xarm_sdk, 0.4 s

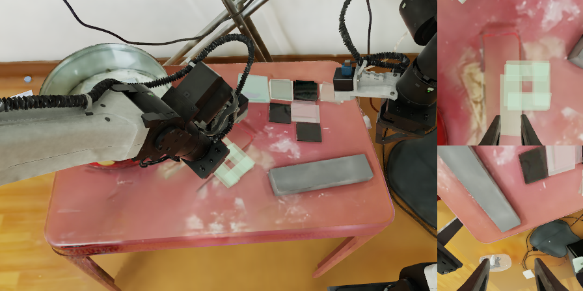R 273 -313 148, -1 0 -100, 90 -44 -1, 51. L 282 -19 60, 27 -34 -90, -77 -64 1, 22. Camera 10 3 582, 48 -6 -87, -7 -100 3
right.set_servo_cartesian([272.8, -313.3, 148.3, -179.7, 0.3, 63.9])
right.set_gripper_position(457)
left.set_servo_cartesian([282.1, -19.1, 60.3, 179.3, -25.5, -50.3])
left.set_gripper_position(198)

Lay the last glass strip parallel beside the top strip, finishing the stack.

right.set_gripper_position(462)
left.set_servo_cartesian([288.3, -35.6, 52.2, 179.8, -26.5, -49.8])
left.set_gripper_position(149)
